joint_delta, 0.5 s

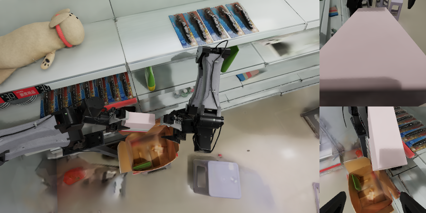R joints 157 60 42 -72 56 90, -76 -121 168, 32 76 -56, 92 -38 0, 81. L joints -78 42 24 -21 21 16, 2 39 138, -19 -78 -60, -97 23 0, 47. Camera -233 -52 816, 37 -10 -92, -27 -96 0

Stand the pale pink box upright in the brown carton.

R500500500500500500501 L519515459583600540456
